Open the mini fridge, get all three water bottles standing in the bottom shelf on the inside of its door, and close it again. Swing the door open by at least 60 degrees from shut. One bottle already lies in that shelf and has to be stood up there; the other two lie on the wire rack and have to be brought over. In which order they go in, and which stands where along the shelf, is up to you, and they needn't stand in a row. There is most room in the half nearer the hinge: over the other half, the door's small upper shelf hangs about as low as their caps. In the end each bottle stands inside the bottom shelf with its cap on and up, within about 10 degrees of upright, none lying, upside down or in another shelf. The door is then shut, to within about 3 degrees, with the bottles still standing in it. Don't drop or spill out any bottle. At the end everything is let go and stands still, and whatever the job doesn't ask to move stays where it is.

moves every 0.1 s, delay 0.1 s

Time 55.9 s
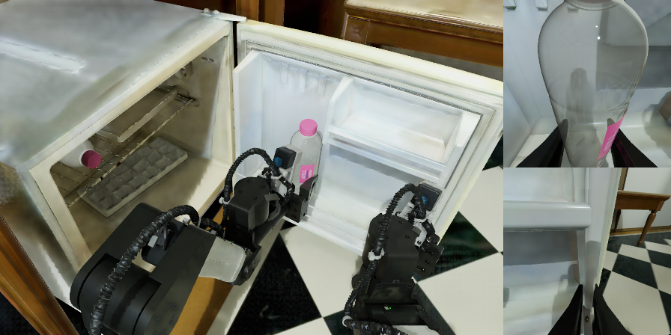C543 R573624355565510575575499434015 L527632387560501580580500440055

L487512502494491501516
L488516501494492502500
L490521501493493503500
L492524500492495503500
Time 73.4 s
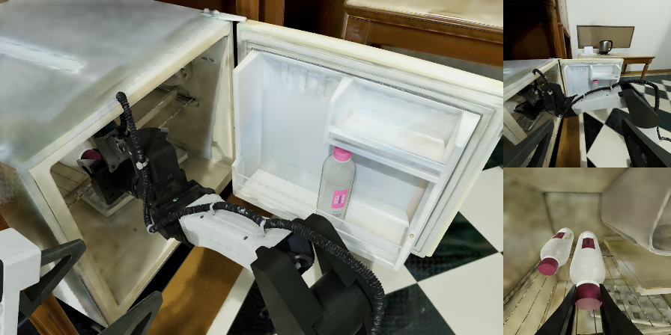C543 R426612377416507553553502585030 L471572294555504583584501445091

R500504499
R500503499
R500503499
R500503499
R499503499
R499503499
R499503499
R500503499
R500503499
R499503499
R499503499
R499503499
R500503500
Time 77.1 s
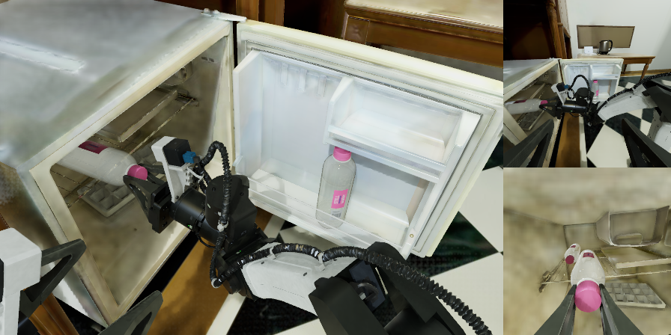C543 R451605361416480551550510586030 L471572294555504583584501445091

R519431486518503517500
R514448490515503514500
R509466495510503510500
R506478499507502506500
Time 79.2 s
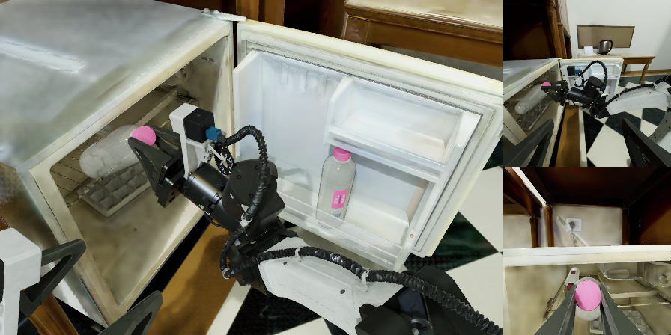C543 R460582357422463551554504584030 L471572294555504583584501445091

R533505499486518485490
R532514513483528485490
R534520528480537484490
R537518535480542483490
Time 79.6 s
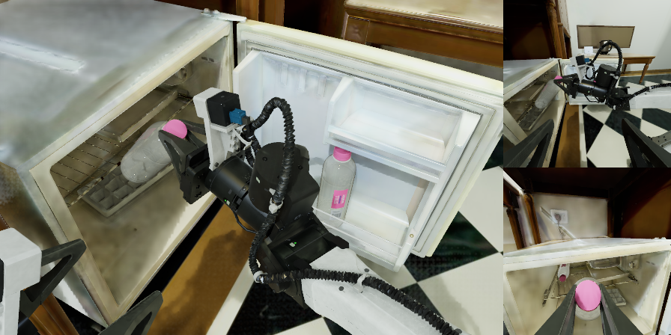C543 R472580357430481569569508572030 L471572294555504583584501445091

R541509533481544484490
R545502534484545486490
R546501539485545488490
R542509546485541489490
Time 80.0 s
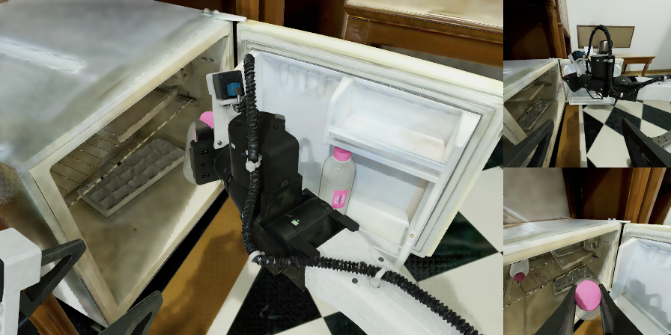C543 R485582367465506594594506534030 L471572294555504583584501445091

R538521549484537491490
R534528550484531493490
R533527550486529495490
R530523547489525497490
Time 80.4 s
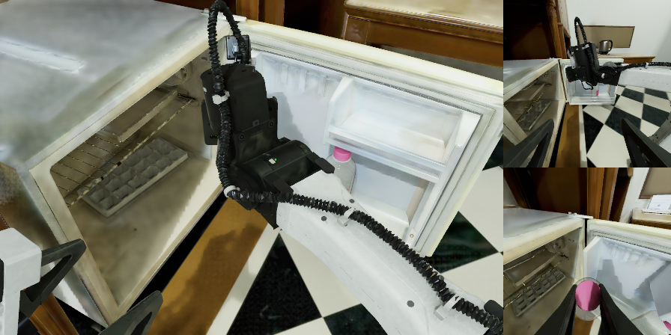C543 R497583382502521598600498499030 L471572294555504583584501445091

R525518542491522498490
R518516531493517499490
R513515521494513499490
R507515510495508499490
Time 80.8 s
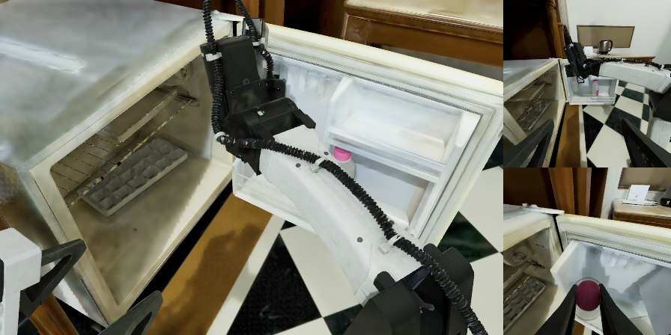C543 R505586396522527594598496479030 L471572294555504583584501445091

R503514505496505499490
R501513503497504499490
R500512504498504500490
R500510504499504500490
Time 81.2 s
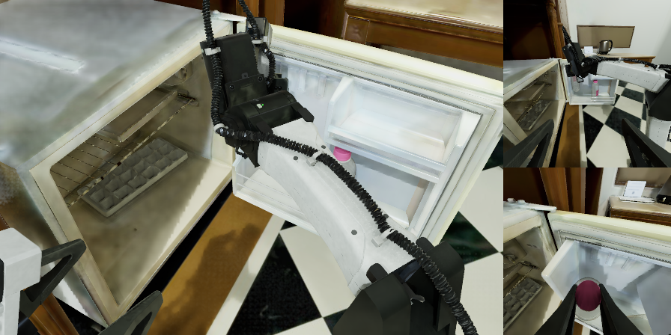C543 R506587396525530592597495476030 L471572294555504583584501445091

R499510505499503500490
R499510504
R499507503
R499502501
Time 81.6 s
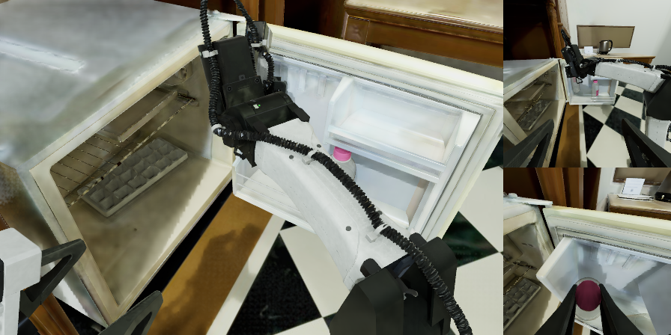C543 R506589397527531591596495474030 L471572294555504583584501445091

hold
hold
hold
hold
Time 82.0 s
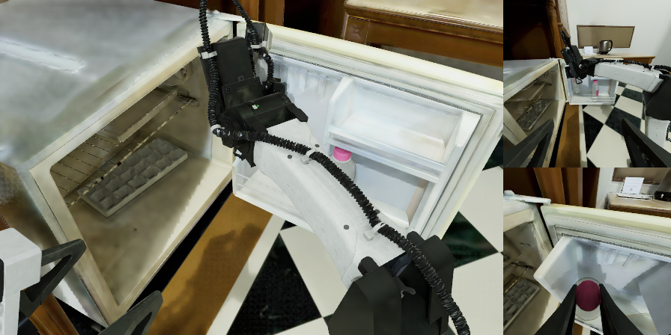C543 R507589398528531591596495473030 L471572294555504583584501445091

hold
R500506503498500501490
R501512506497500502490
R502523511494500503490
R503534516491500505490
R504540517490500505490
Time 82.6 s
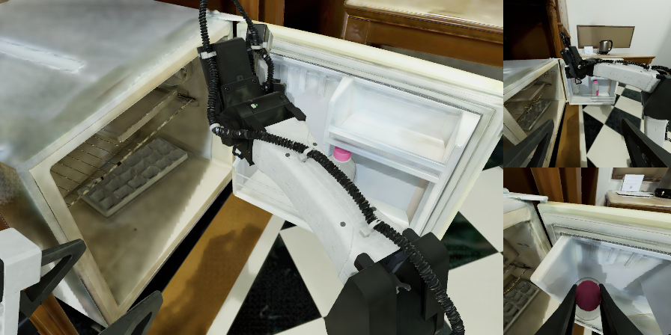C543 R507593400529533590595496470030 L471572294555504583584501445091

R502542516489498506490
R500539511490497506490
R499536508491496506490
R497531505494496505490
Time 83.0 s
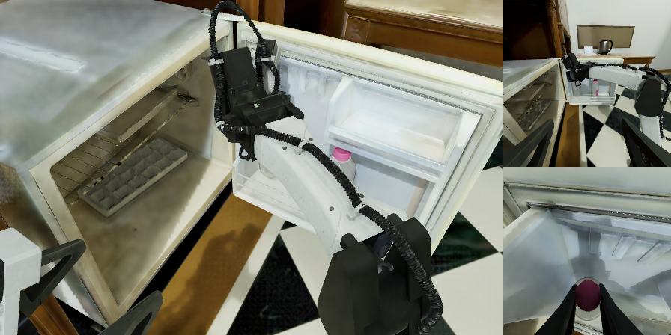C543 R510602404530540587595497469030 L471572294555504583584501445091

R497530502495496504490
R496530501495496502490
R496524501497496502490
R496513502499497503490
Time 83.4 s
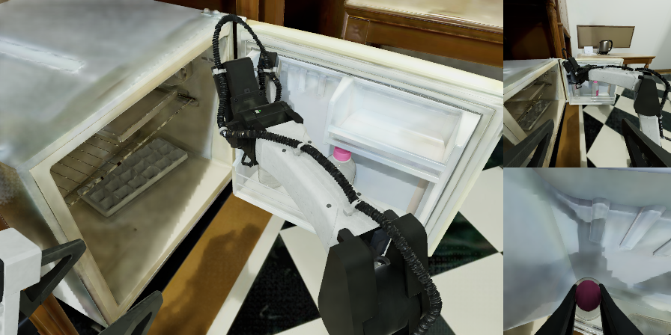C543 R510609404528545585595497470030 L471572294555504583584501445091

R497508502500497503490
R497507501500497503516
R497508501500497503516
R498509500499497503511
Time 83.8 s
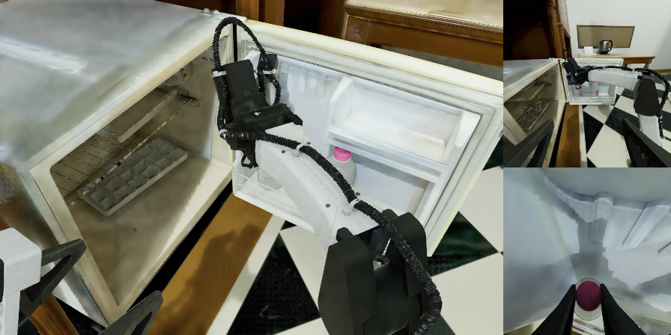C543 R509608406528543586595499470039 L471572294555504583584501445091

R499516496495497500500
R499520494493497499500
R498520494493497499500
R498517495493497499500
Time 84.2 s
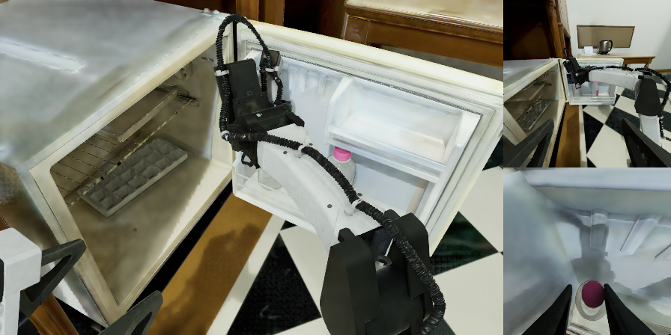C543 R510608406527542587595502470044 L471572294555504583584501445091

R498512496495498499500
R500507497496499499500
R500507497496499499500
R501506497497500499500
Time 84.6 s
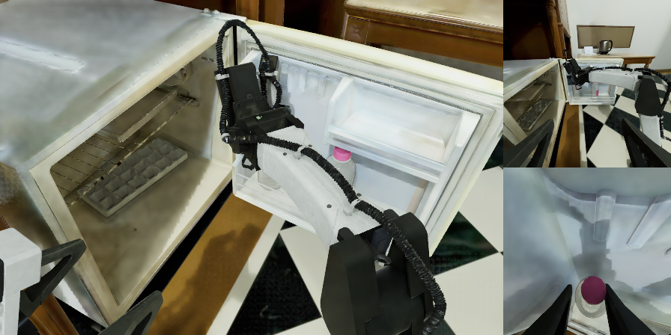C543 R509610406525544586596501472044 L471572294555504583584501445091

R501504498
R501503499
R500503499
R500502499
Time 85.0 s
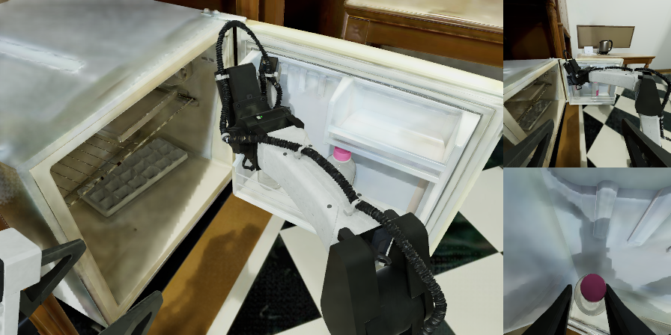C543 R509610405525545586596501472044 L471572294555504583584501445091

hold
R496499491
R493496483
R486490463
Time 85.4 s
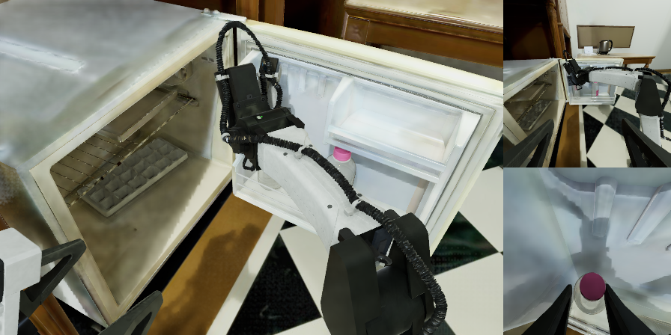C543 R509611404525546585596500471044 L471572294555504583584501445091

R479482446
R474480442502497501500
R476482446503495502500
R468499466502485506500
